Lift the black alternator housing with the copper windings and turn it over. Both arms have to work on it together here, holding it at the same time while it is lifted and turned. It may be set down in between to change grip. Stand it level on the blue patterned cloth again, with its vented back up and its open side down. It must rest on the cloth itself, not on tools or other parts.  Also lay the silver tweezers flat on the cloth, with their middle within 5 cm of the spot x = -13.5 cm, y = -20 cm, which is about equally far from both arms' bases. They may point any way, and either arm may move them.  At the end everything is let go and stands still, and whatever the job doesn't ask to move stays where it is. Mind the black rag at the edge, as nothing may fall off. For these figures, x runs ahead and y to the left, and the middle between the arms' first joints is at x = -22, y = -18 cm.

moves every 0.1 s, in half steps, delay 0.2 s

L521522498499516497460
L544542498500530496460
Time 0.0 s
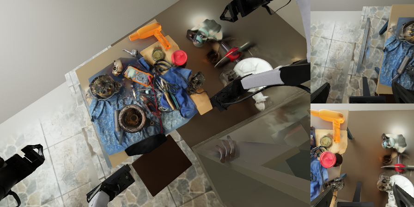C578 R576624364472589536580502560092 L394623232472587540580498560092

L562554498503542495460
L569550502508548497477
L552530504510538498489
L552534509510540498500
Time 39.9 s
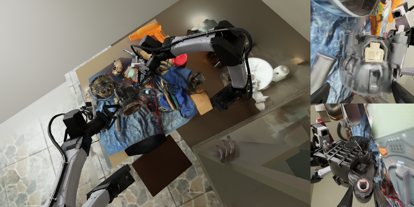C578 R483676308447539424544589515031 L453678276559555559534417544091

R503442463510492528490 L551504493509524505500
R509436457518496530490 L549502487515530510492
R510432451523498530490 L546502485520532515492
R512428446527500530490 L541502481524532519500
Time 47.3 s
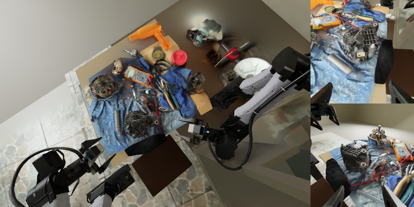C578 R526662255407527525525498597058 L451656240561558554567499425084

hold
hold
hold
hold
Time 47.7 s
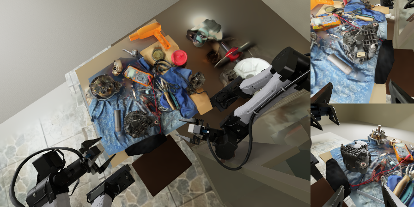C578 R526662255407527525525498597058 L451656240561558554567499425084

hold
hold
hold
hold
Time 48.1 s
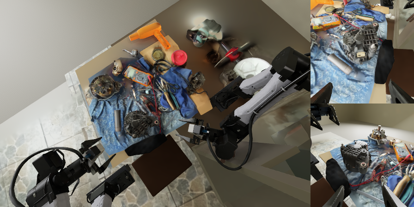C578 R526662255407527525525498597058 L451656240561558554567499425084

done
